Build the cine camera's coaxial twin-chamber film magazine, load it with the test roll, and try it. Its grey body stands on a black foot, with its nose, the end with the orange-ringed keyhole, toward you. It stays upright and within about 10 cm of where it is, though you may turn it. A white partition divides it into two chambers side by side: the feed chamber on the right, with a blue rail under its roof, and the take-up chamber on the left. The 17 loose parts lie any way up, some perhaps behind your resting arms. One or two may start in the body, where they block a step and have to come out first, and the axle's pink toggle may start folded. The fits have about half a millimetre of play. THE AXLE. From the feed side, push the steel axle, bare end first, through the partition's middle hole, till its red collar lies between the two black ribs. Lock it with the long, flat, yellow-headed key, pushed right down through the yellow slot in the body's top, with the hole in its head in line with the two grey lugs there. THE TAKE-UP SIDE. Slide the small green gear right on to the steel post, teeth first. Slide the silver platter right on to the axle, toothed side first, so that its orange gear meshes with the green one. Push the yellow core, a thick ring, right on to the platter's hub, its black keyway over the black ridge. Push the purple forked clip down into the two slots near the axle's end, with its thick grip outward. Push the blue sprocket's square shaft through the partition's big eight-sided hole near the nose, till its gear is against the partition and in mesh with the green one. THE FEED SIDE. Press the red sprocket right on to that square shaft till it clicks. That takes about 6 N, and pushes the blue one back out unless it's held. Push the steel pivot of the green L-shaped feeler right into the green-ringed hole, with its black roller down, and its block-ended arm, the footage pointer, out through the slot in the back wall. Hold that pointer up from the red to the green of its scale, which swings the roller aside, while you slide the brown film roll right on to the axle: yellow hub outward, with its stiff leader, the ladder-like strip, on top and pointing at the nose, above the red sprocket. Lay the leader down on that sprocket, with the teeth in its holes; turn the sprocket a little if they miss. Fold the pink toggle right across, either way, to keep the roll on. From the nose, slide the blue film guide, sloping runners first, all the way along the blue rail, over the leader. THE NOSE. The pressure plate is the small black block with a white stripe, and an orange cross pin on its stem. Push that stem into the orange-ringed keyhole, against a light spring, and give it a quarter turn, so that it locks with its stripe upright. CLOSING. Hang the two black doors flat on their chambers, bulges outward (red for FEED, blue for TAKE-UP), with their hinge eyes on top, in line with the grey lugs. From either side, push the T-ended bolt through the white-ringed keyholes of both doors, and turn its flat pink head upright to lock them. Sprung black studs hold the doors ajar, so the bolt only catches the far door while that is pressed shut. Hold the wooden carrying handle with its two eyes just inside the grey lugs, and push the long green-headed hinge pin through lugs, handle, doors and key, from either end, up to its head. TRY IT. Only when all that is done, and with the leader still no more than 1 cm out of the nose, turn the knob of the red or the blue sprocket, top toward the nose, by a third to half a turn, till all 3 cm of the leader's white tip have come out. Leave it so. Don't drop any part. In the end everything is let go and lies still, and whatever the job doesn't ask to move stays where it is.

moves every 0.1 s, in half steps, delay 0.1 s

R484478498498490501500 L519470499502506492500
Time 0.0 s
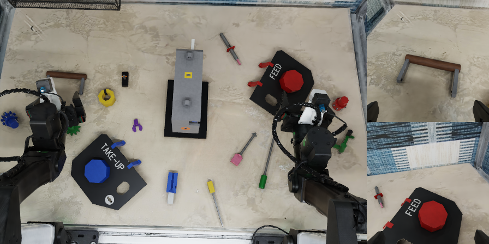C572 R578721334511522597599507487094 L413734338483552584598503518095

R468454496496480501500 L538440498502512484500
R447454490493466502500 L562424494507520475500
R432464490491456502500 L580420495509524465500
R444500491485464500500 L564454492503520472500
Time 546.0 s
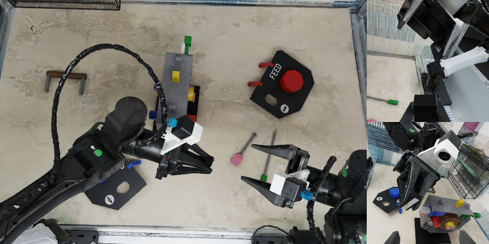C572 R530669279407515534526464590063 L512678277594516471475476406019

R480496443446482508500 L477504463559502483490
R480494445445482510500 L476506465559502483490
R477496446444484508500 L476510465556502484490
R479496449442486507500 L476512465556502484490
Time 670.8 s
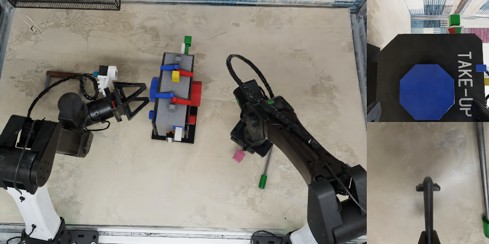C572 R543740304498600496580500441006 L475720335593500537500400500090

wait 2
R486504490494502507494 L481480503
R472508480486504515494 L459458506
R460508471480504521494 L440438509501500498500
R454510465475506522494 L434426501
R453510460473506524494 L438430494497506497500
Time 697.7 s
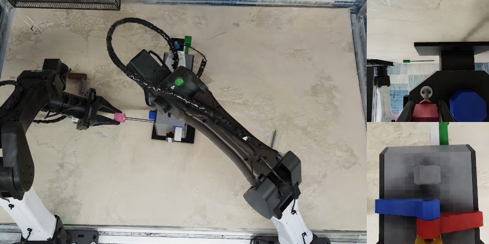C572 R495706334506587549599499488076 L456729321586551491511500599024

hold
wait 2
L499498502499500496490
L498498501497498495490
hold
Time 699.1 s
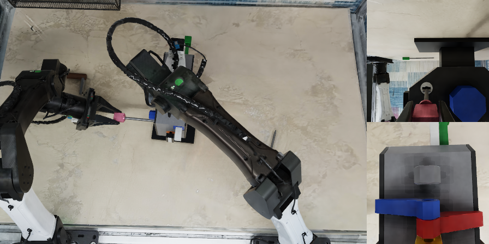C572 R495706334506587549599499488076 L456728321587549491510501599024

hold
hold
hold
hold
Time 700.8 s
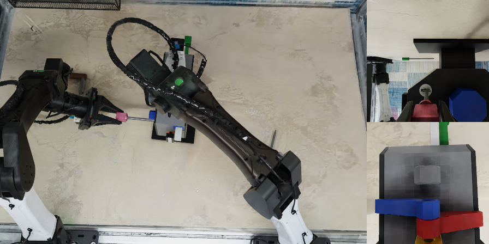C572 R495706334506587549599499488076 L458728322587549490510502599024

L513498497
L513498497
L513500497
L513498497
L513498497
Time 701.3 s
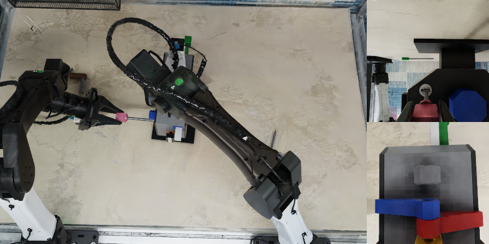C572 R495706334506587549599499488076 L458728321587549490510502600024

L513500499
L513498499
L513498499
L506500500
L500500500
L496500501
L491500504
L484500504
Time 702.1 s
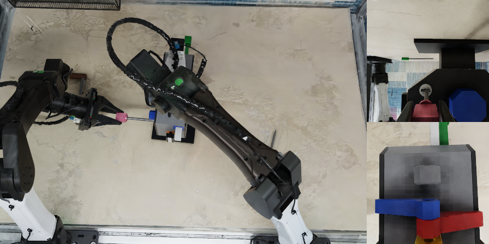C572 R495706334506587549599499488076 L458728321587549491510502600024

L487500503
L489500501
L490500499
L489502501
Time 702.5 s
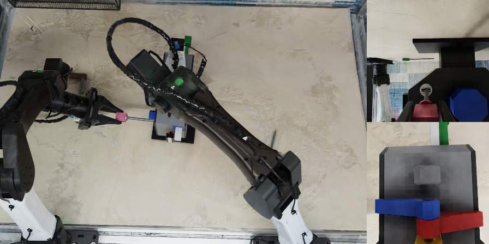C572 R495706334506587549599499488076 L458728322586549491511499599024

L489502501
L489502501
L490502499
L492502498
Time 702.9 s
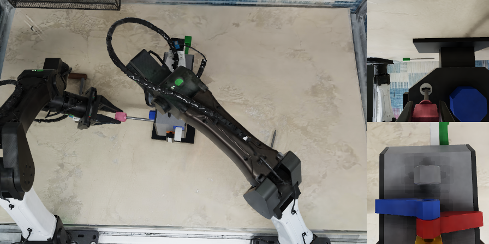C572 R495706334506587549599499488076 L457728322587549491511499599024

L497504497
L499504498
hold
hold
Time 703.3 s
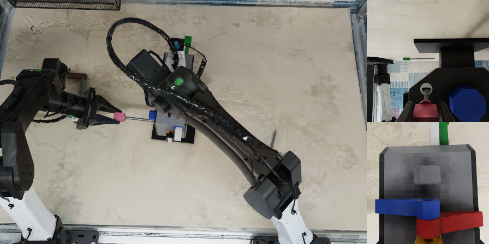C572 R495706334506587549599499488076 L456728322587549490511500599024

hold
hold
L504502499
L507500498500502500490
L506500500
L506500500
L504500499
L504500499
L504500499
L504500499
L504500499
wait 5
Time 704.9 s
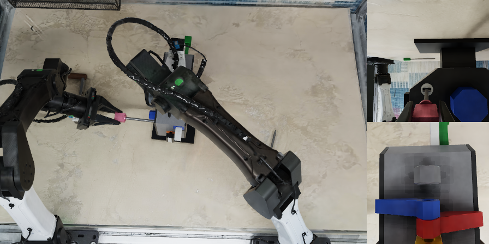C572 R495706334506587549599499488076 L457728321586549490512500599024

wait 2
L502502501
L506502500
L511500499
L515500498
L516500496
L511500497
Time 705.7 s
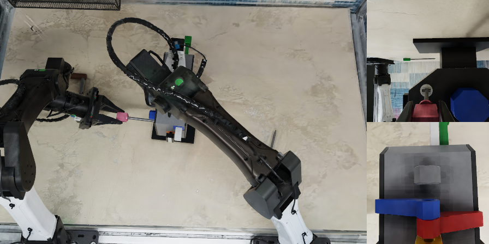C572 R495706334506587549599499488076 L458728321586549489512500599024

L509500498
hold
hold
hold
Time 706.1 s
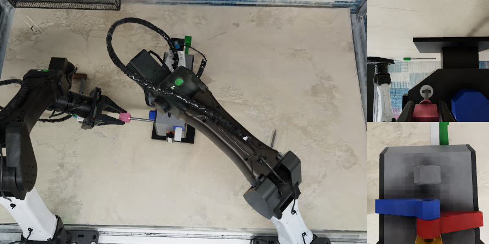C572 R495706334506587549599499488076 L460728321586549488513501599024

hold
hold
L496498499
L496498499
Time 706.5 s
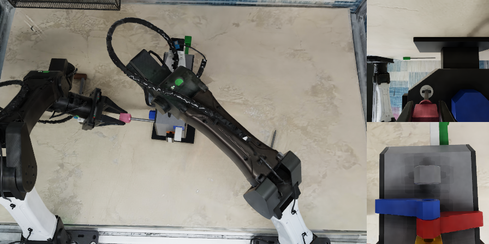C572 R495706334506587549599499488076 L460729321587548489512501599024

hold
hold
hold
hold
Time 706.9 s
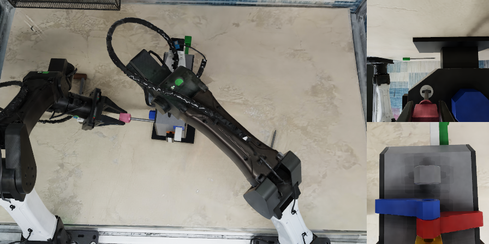C572 R495706334506587549599499488076 L460728321587549490512500599024

hold
L511498499498500499508
L521498497
L519500499
L523500500
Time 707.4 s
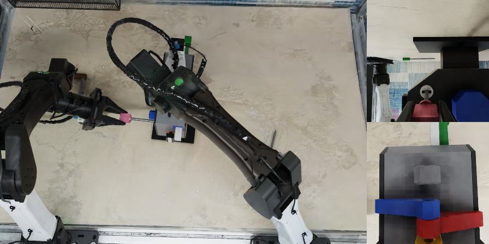C572 R495706334506587549599499488076 L461728321586549490512500599024

L521500499
L523500500
L518498501
L516498500
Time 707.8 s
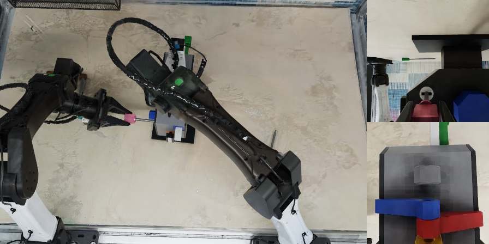C572 R495706334506587549599499488076 L464728321586550489512500599024

L516498500
L518498501
L520498501
L514498502
